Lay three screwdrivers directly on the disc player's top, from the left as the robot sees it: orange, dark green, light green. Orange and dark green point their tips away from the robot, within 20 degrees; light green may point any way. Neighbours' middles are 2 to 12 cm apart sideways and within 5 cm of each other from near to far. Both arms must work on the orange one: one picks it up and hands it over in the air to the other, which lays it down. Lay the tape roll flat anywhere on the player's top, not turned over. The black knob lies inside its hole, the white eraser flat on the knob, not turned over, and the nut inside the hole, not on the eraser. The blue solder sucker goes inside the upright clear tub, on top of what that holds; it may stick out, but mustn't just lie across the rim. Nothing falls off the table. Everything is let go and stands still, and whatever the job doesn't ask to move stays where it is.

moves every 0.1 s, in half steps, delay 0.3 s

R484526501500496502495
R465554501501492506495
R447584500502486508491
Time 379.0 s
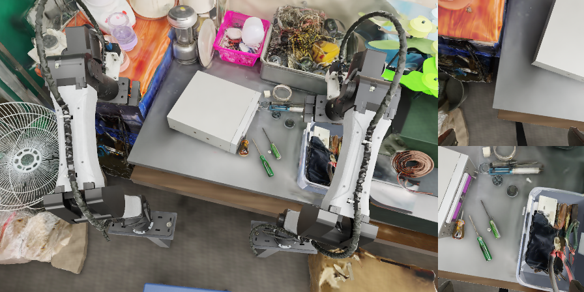C561 R574642356501589547600502495093 L438642368503588548600501492093

R434590507506484511493
R426594517513482512489
R423598521515482515492
R417602524515482515488
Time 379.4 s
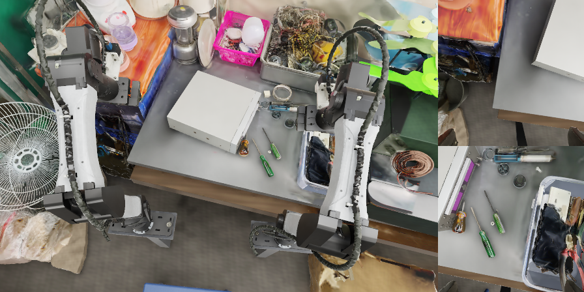C561 R569654354497590543600504499084 L438642368503588548600501492093

R416602529518482517491
R414602531518480519488
R414602531518482519492
R415598533518482519488
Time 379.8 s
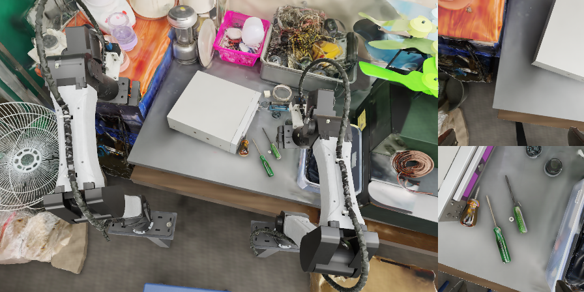C561 R557674352487590541599509510069 L438642368503588548600501492093

R413596533518482521492
R425576535518486519492
R439556532518488517500
R460518534517494513500
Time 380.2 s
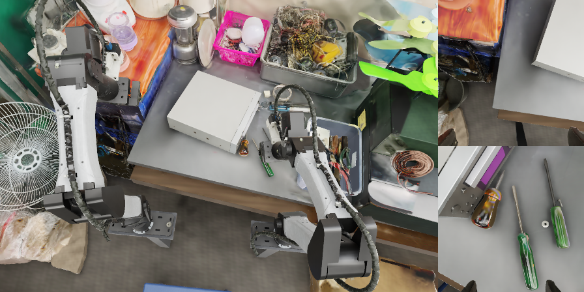C561 R544695352477589540596515522054 L438642368503588548600501492093

R473498530514498511500
R483490520510498508500
R487494509505498507500
R488498502503498506500
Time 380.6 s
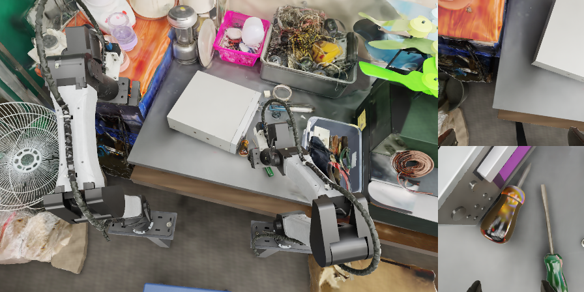C561 R537705355470586542594519527048 L438642368503588548600501492093

R490500500
R491502498
R495502497
hold
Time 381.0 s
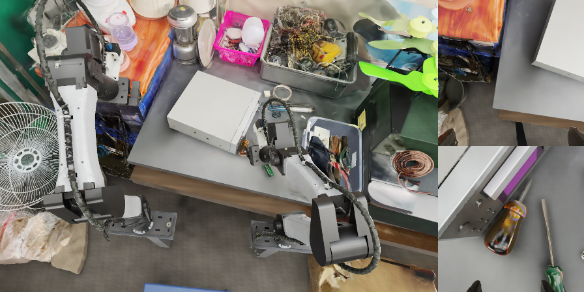C561 R536704357468583546594520528048 L438642368503588548600501492093

hold
hold
hold
R495508507500494500500
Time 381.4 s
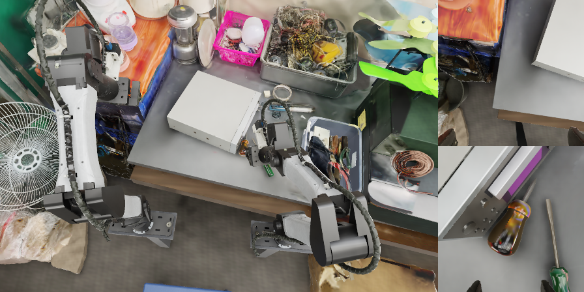C561 R535704357467583545593521529048 L438642368503588548600501492093

R490516512500488502500
R487524517500482502500
R488524521503480504500
R487520525505478503500
R487516529507480503500
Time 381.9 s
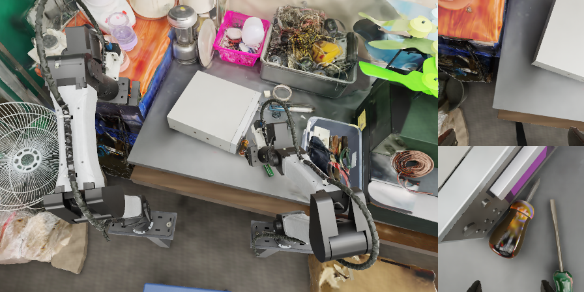C561 R534707357465583542592523532048 L438642368503588548600501492093

R485516529507484503500
R484514534509486502500
R486508533511490502500
R488506533511494502500
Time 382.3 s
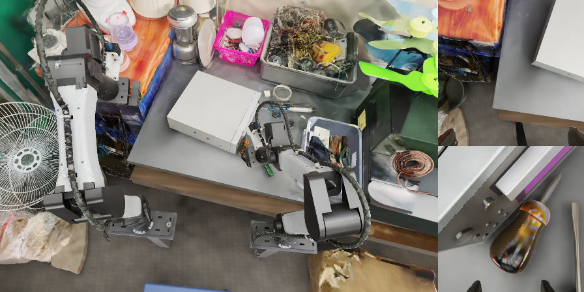C561 R532712358460584538589525539048 L438642368502588548600501492093

R492500530508496500500
R492500524506498501500
R494498520
R494496520506498501500
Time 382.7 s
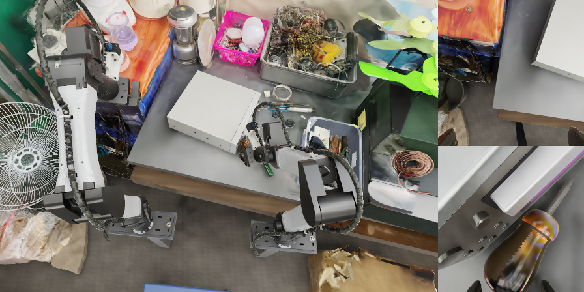C561 R530716361458582538587525542048 L438642368502588548600501492093

R495496517
R495498515
R496498513
R496498511
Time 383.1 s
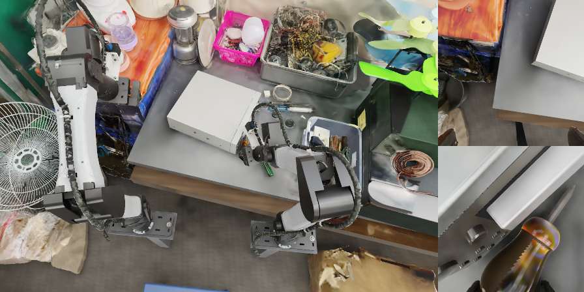C561 R530716362458582539587525543048 L438642368502588548600501492093

R498498509
R498498509
R498496509500500500491
R500496508500500500491
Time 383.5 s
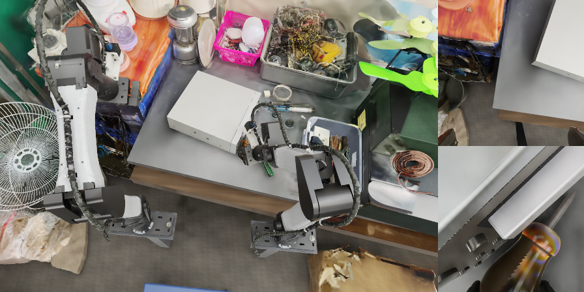C561 R529716363457581539587525543048 L438642368502588548600501492093

R499496504500500500482
R500500500500500498482
R502500500500500498482
R502500500500500498491
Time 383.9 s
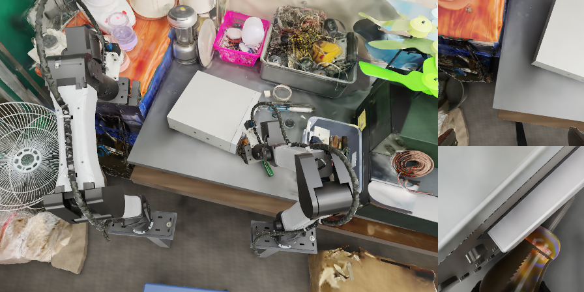C561 R529716364457581540587524543042 L438642368502588548600501492093

R500500500500500500491
R500500500500500500491
hold
hold
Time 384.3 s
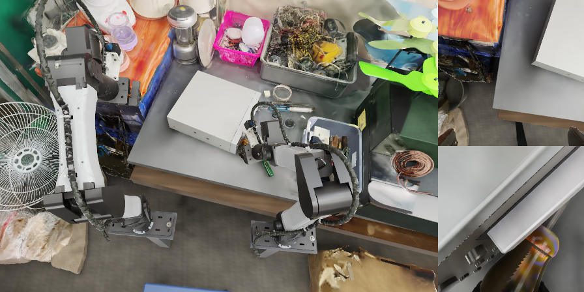C561 R529716364457581539587524543041 L438642368502588548600501492093

hold
R506494497 L530512506494502481500
R509490494 L559524511490504461500
R520478486 L589536517484508440491
R526464479 L610544521480510429491
R528434478 L623542525478510421490
R524412477 L627536524480510416494
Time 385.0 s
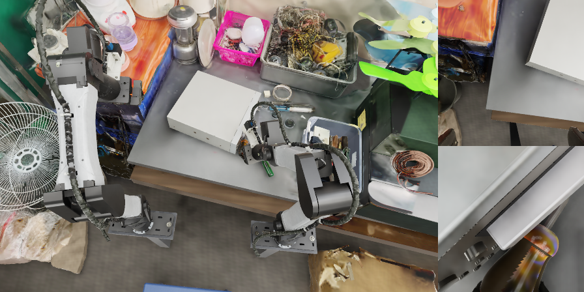C561 R529716363458582539587524543040 L442644369510588546599493492092

R511384482499496506490 L629530524481510414492
R501366484498496513490 L629526526483510414495
R467374490497492535490 L630522528483510412492
R438388494497490556490 L628516530483510412494
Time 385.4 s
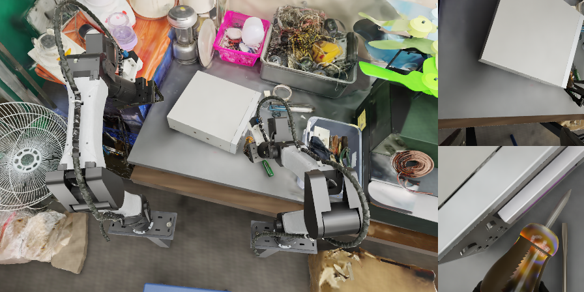C561 R533705362458581542587523543040 L457652372542584534591458492079

R409414502494488574490 L624512531483510412492
R394420512496488586490 L622508531485510411494
R386414530504488591490 L610500530488508419494
R379412538510488594490 L595490528492508426500
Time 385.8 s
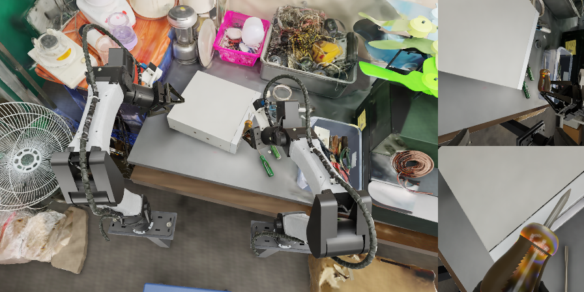C561 R527683364441569542579538547040 L477662375575562523564423498069

R396420532510490584490 L562474527498506447500
R416422531512492573490 L534464520503506465500
R454428523514496550490 L517462513506506478500
R478442514514498532490 L511474502506506487500
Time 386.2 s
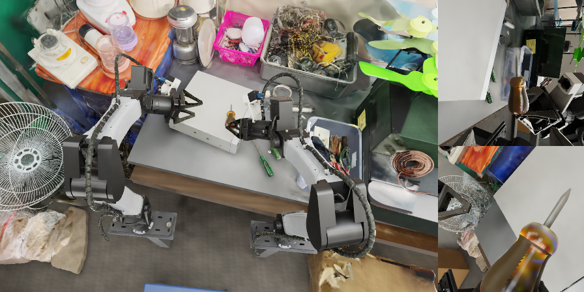C561 R510676369417540540556567549040 L492668378591536518536407506063

R493458505514498518490 L507486497500506492500
R498476498510498510490 L507492495499506494500
R499490496505498507490 L505496493499506494500
R501496496 L503498495
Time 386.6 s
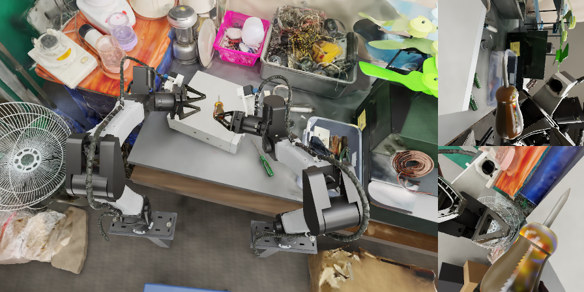C561 R504668372411521540541575552040 L493664381594529519529404502063

R501500496
hold
hold
hold
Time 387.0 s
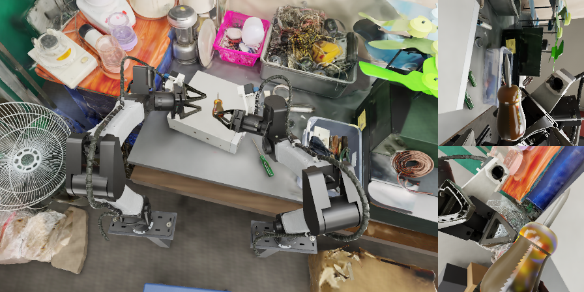C561 R503667372410518540539575554040 L493662380595527517527404502063

hold
hold
hold
L520506506500498502500
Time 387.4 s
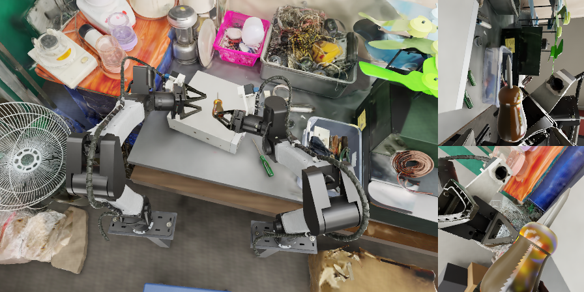C561 R503666372410517539538575555040 L494663380595526517527404502063

L539510513
L552514518
L552514527501494504500
L543510530503490504500
L536508530503488504500
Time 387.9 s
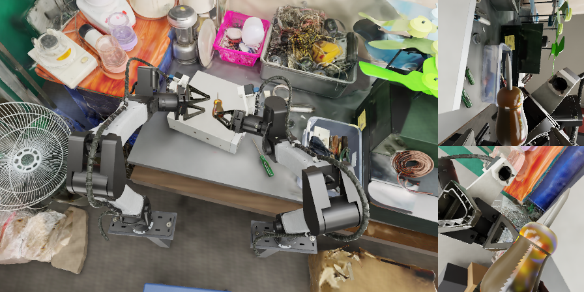C561 R503666372410517539538575554040 L498664379595526514526404502063

L521502526505488503491
L507500523505490503491
L498498521502490502482
L496498519502492502482
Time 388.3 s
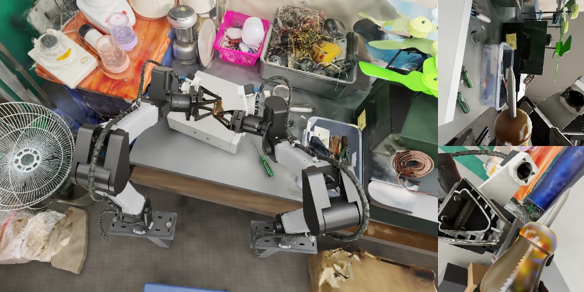C561 R503666372410517539538575554040 L506666380595528513527404502061

L497498517502492502482
L497498515502492502482
L496496513502494502482
L496496511502494502482
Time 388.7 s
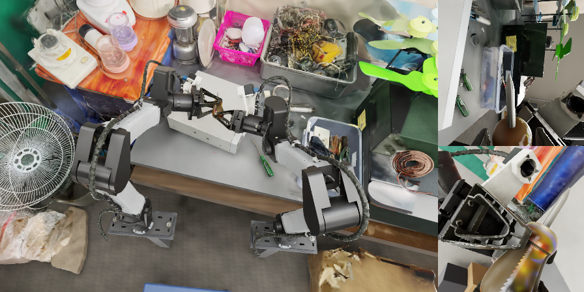C561 R503666372410517539538575554040 L507667381595528514528404503035

L496498511502494502491
L498496509502496502491
L500496508502496502491
L500496508
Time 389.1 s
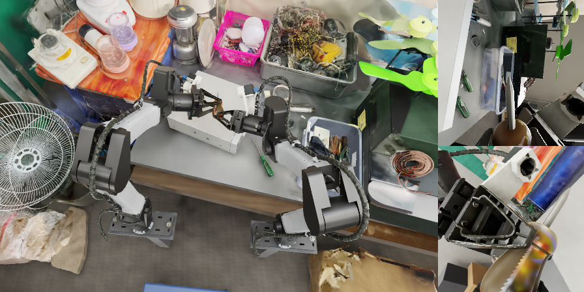C561 R503666372410517539538575554040 L507667381595528515528404502031

L499496506
L497496507
L499498506
L499498506
L499498506
L499496504
L499498504
L497498505
L497498505
L499498504
L499498504
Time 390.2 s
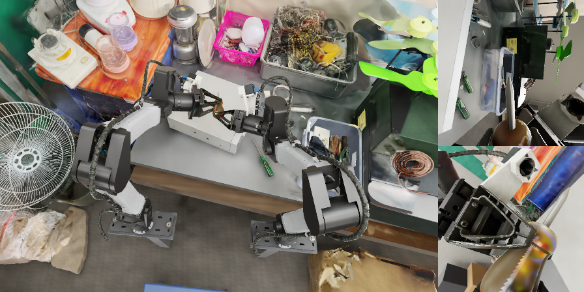C561 R504666372410517540538575554040 L507667382595528515528404502031

L497498505
L496498503
R500500500500500498522 L498498502
R500500500500500498522 L498498502
R500498500500500500515 L499496496
R500494502 L504496481499512494490
R498492502 L508496476497514494490
R498492502 L508496476497514494490
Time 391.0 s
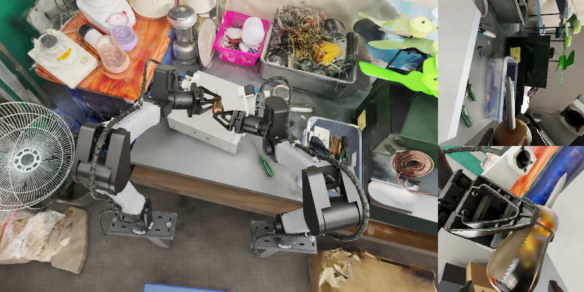C561 R504667372410519540539575554060 L506667385593531522531405503031

R526486489 L508496478497512494490
R555482477 L506496480499510494490
R579496468483514497500 L503498485499508496490
R589516464464526491500 L502502489
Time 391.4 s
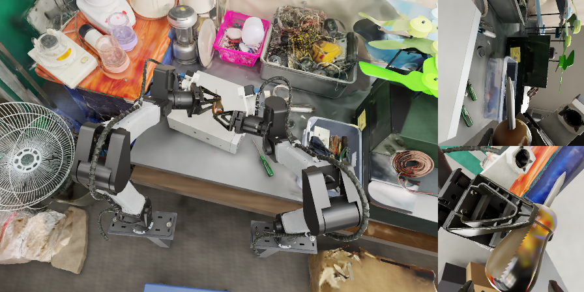C561 R504668372410519540539575554060 L506667385593530521531405503031

R571548468440538487494 L489514508501504518490
R559576478426546484494 L476526523501502536490
R555590489415556482493 L461538542503500556490
R558588495413562480500 L450558548501498569490
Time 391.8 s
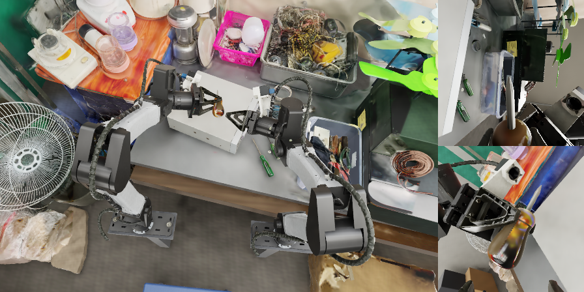C561 R515664369414521547544577547059 L506666383594529517529404502031

R563578498418568475494 L439584542495498580490
R564576494423572472500 L434596537491498587490
R568580493426574466493 L427596535492498593490
R573590490427578461495 L423590533492498595490
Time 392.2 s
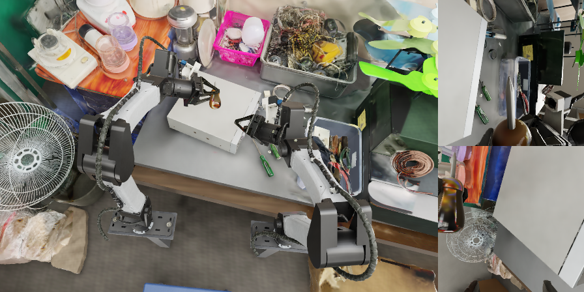C561 R522674367430547553557582504050 L503665391587546518548412494031

R579590489432578454493 L423586531492500595490
R583586488437578449500 L423584531494500595490
R585580485442578444494 L424582529492502595490
R587576485447576439500 L420578530493500597490
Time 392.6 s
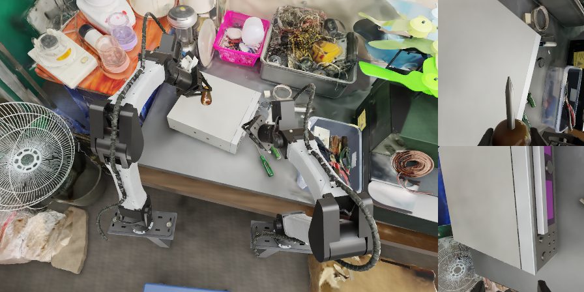C561 R530686368459577549563563454041 L494674401559578520580441494031

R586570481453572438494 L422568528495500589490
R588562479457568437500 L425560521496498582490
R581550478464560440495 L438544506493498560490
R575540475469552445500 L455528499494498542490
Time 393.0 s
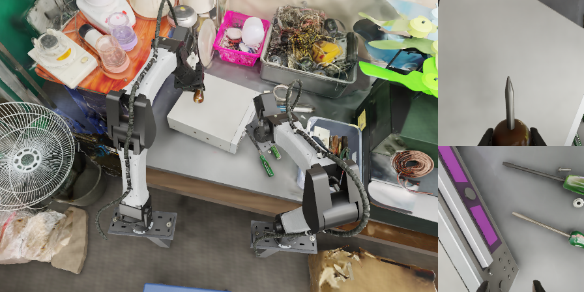C561 R538699368495594533554530422034 L487683409526595520597476491031

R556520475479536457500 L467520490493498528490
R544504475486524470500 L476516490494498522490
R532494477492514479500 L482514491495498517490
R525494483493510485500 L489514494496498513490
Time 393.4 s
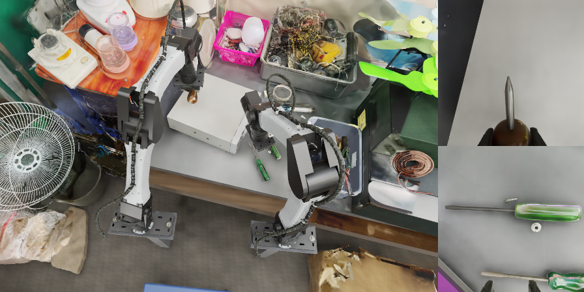C561 R545707368520596518539509409029 L482686411509598519599493491031

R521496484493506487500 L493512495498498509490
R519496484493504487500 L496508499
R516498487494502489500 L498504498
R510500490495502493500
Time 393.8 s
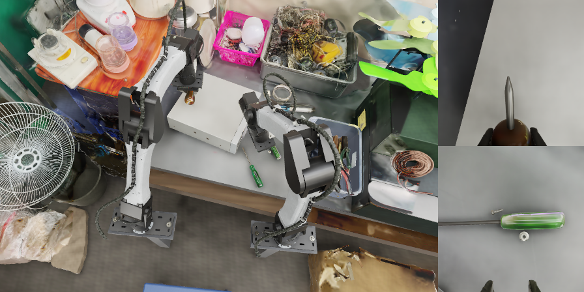C561 R547707367527595514534505406029 L480687410502598518600500491031

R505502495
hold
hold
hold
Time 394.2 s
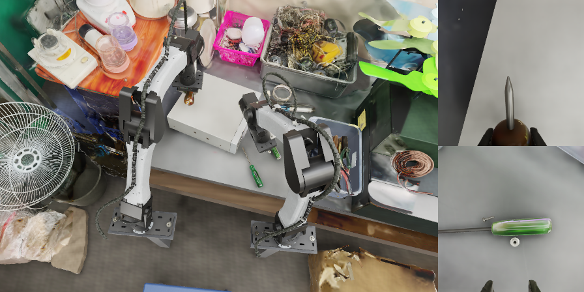C561 R550706366532594511532501405029 L479688410500598518600502491031

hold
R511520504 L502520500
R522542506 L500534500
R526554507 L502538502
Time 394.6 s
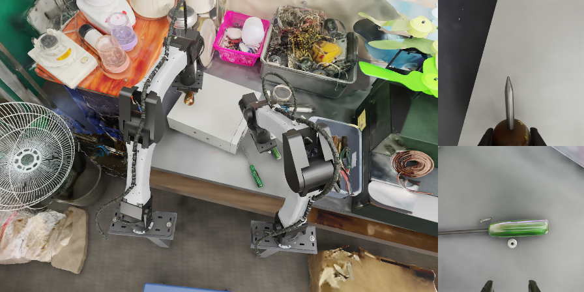C561 R550707365532594511532500405029 L479688410500598518600502491031

R527558503 L503526507
R518546507 L507510513507500497490
R510536508 L507502513507500497490
R505528505 L504500511507500497490
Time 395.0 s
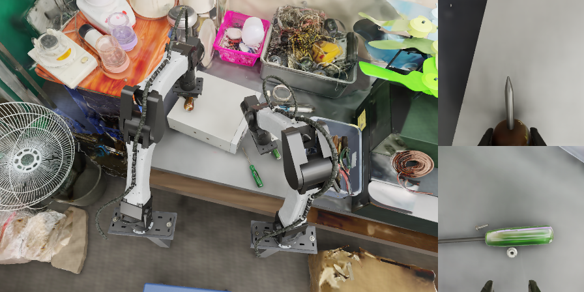C561 R552713365532594510531499405029 L479695408499599514600503492031

R504526501 L504502511507500497490
R506522499 L506504511507500497490
R506520499 L504506511506500497490
R507518497 L504506511506500497490
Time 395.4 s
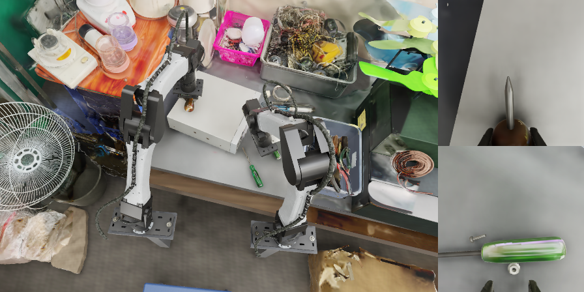C561 R553716367532594511532500405029 L479696408499599515600503492031

R507518495 L506506511
R507516495 L504506511506500497526
R507514493 L504506511506500497526
R507512493 L504504509504500497518
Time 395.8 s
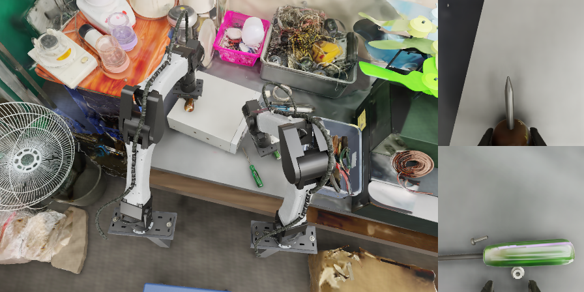C561 R552717367532594512532501405029 L479696408499599515600502492031

R507510493 L503496507
R509510492 L503496504
R507508495
R504506497
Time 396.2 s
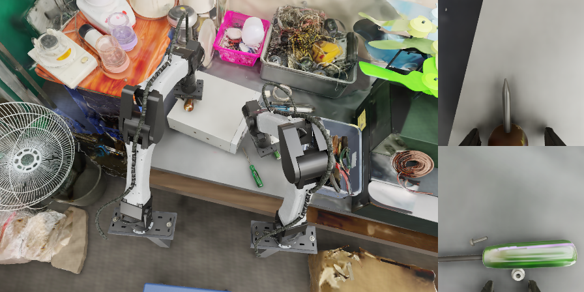C561 R553718367532594512532501405029 L479697409499599517600502492055

R504504497 L500496500
R504504497
R504504497
R504504497
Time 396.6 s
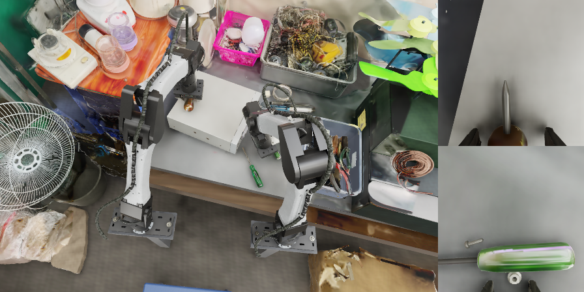C561 R553718367532594512533500406029 L479697410500598517600502492055

R504504497
R504504497
R504504497
R504504497
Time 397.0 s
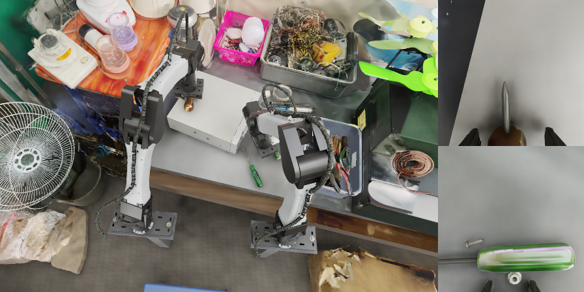C561 R553718367532594512533500406029 L479697410500598518600502492055

R504504497
R504504497
R504504497
R504504497
R504504497500502500495 L500492500
R504504497500502500495 L500484500
R503504495500502500494 L500466500
R505504493498502500494 L500452500
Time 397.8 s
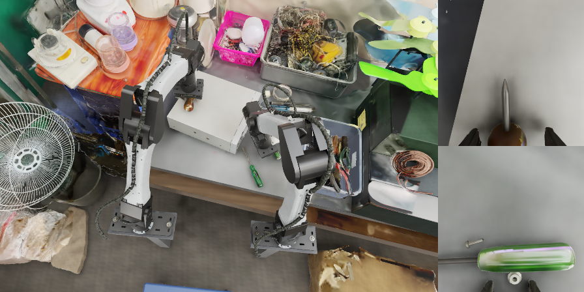C561 R553718367532594512533501406028 L479697409500599517600502492055

R505504493498502500494 L490424490500502500500
R504504491496500501494 L477404478500504500500
R502504491496500501494 L452410454502508502505
R500504492496500501494 L431418438504510501505
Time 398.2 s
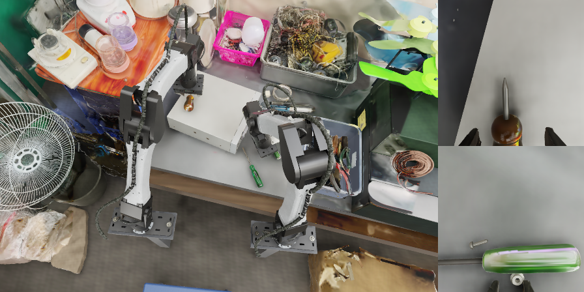C561 R553718367531594513533502406019 L480690411501598519600501492055

R498504492496500501495 L408420426510512498507
R498504492496500501495 L403412429518514497505
R498504492496500501495 L403412431524518495507
R498504490496500501495 L405416433527522495505
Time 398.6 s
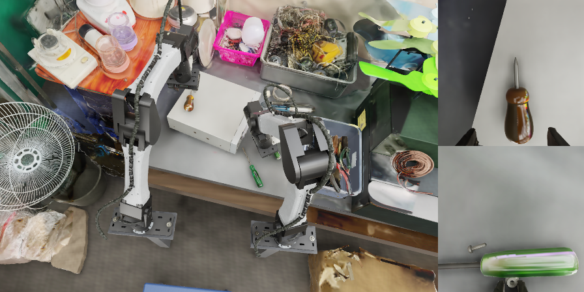C561 R554718367532594513532502405010 L472679404501598518599501489061

R496504491496500501495 L400424428527526495509
R496504491496500501495 L393428423527528495506
R498504492496500501507 L389434420529530494509
R498504492 L392440415529532494506
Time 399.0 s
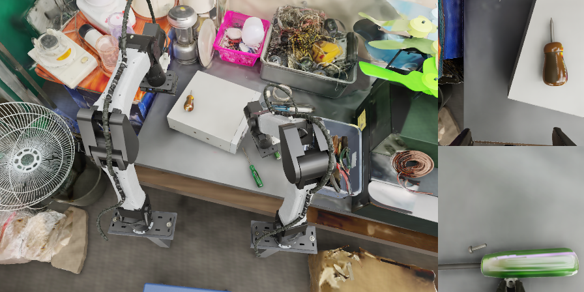C561 R554718367532594513532502405008 L457669394504597525599499485069

R498504492 L395450411529534494509
R498504492 L400456407527538495506
R498504492 L406464406527540495509
R498504492 L413468407527542495506
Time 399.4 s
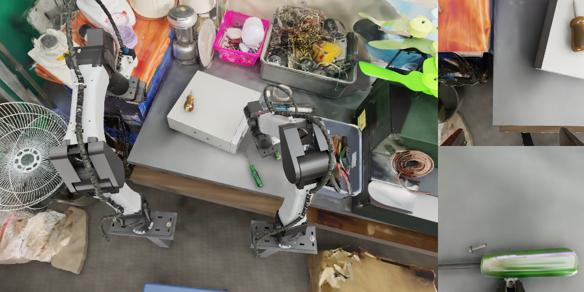C561 R554718367532594513532502405008 L435659381509593537598498480080

R498504492 L438472424526542495506
R498504492 L462472442524540495500
R498504492 L495476473520534496500
R498504492 L514486489514528497500
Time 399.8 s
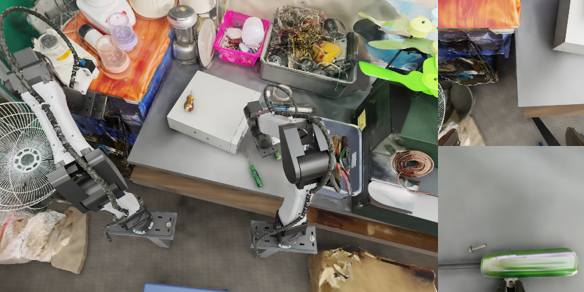C561 R554718367532594513532502405008 L411654364515588546596497473090

R498504492 L524490497512518498500
R498504492 L520488498510512498500
R498504492 L516488499508508498500
R498504492 L514490499507506497500
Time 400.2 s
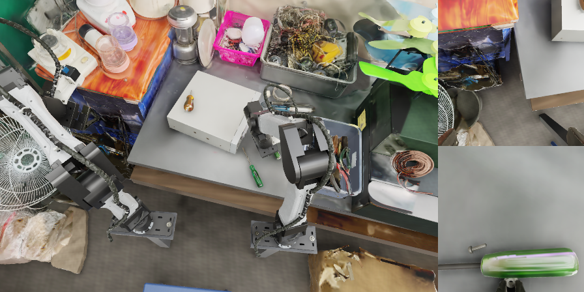C561 R554718367532594513532502405008 L409653361521585548592499461092

R498504492 L512490500506504497500
R498504492 L508492498
R498504492 L504494497
R498504492 L502494498
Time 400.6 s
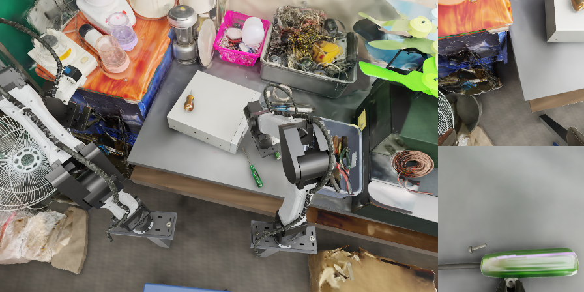C561 R554718367532594513532502405008 L410652362524583550591499458092

R498504492 L502496498
R498504492
R498504492
R498504492
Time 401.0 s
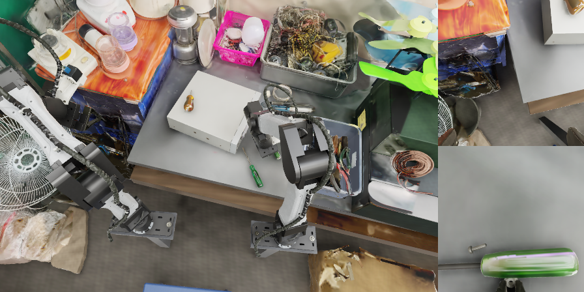C561 R554718367532594513532502405008 L411652361525583550590499457092

R498504492
R498504492
R498496492
R498488492
R497472493
R498454492
R488416500498490500500
R477380519505480503500
